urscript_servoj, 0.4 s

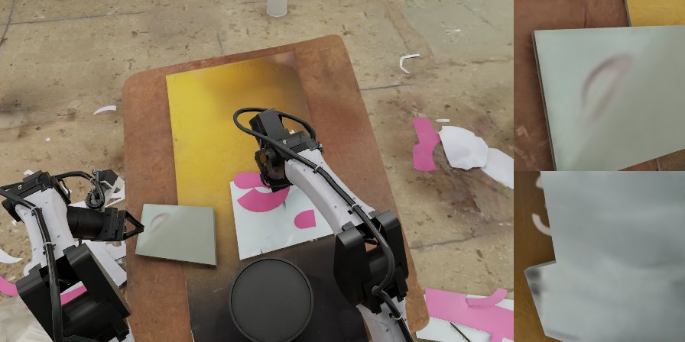R joints 21 140 127 -53 9 88, 544 -3 251, 44 1 -90, -84 -36 -41, 4. L joints 31 133 114 -79 38 47, 414 327 257, 23 -56 -79, -28 -82 50, 53. Camera 21 76 1038, 56 -4 -83, -8 -100 0
servoj([0.3714, 2.4395, 2.2118, -0.9221, 0.1555, 1.5366]) # right
rq_move(244) # right
servoj([0.5492, 2.3265, 1.9920, -1.3740, 0.6572, 0.8158]) # left
rq_move(108) # left

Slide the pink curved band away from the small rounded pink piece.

servoj([0.4286, 2.4437, 2.2023, -0.9195, 0.1665, 1.5355]) # right
rq_move(107) # left
